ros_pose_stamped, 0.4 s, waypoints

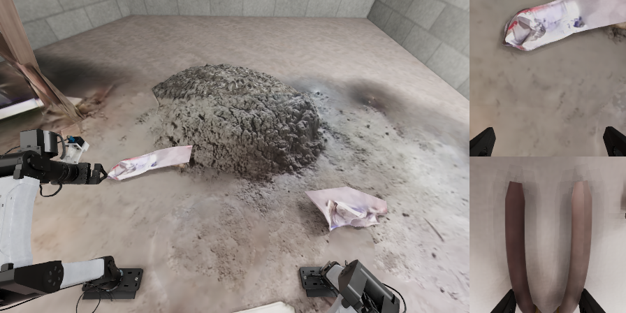R -207 -121 46, -1 7 -100, 93 38 2, 56. L 275 450 297, 46 1 -89, 2 -100 0, 95. Camera -94 -36 872, 62 -2 -79, -1 -100 1
right_pose: {position: {x: -0.2065, y: -0.1213, z: 0.0464}, orientation: {x: -0.557, y: -0.830, z: -0.025, w: 0.021}}
right_gripper: {position: 0.0565}
left_pose: {position: {x: 0.2748, y: 0.4497, z: 0.2970}, orientation: {x: -0.971, y: -0.009, z: -0.238, w: 0.004}}
left_gripper: {position: 0.0945}

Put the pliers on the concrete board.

right_pose: {position: {x: -0.2046, y: -0.1273, z: 0.0444}, orientation: {x: -0.555, y: -0.832, z: -0.012, w: 0.014}}
right_gripper: {position: 0.0792}
left_gripper: {position: 0.0946}
